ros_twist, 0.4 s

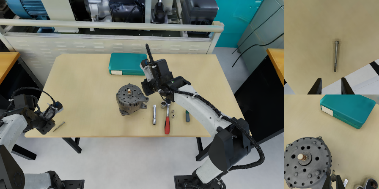R 412 -88 220, 62 35 -70, 49 -87 0, 8. L 286 385 78, 35 -3 -94, -61 -77 -20, 27. Camera -82 -37 844, 57 -4 -82, -4 -100 2

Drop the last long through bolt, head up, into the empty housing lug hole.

right_twist: {linear: {x: -0.018, y: 0.010, z: -0.005}, angular: {x: 0.00, y: 0.01, z: 0.03}}
right_gripper: {position: 0.000}
left_twist: {linear: {x: 0.018, y: -0.004, z: -0.041}, angular: {x: -0.05, y: 0.13, z: -0.04}}
left_gripper: {position: 0.027}
